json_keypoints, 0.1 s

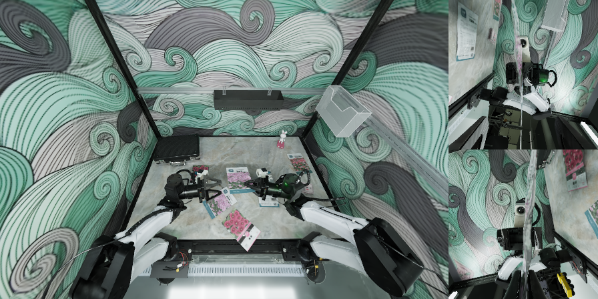R 229 -42 210, 22 97 -6, -23 -1 -97, 5. L 212 85 216, 15 -99 -5, 21 -1 98, 71. Camera -54 60 795, 64 0 -77, 0 -100 0
{"right": {"points": [202.5, -159.3, 218.2, 231.8, -42.3, 222.8, 226.0, -42.6, 198.0]}, "left": {"points": [193.9, 203.2, 221.7, 221.7, 84.1, 260.7, 202.2, 85.2, 171.7]}}

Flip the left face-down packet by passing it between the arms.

{"right": {"points": [202.4, -159.4, 217.7, 230.0, -42.2, 221.4, 225.9, -42.4, 201.8]}, "left": {"points": [192.9, 204.4, 221.4, 221.5, 85.7, 261.8, 202.4, 86.3, 171.5]}}
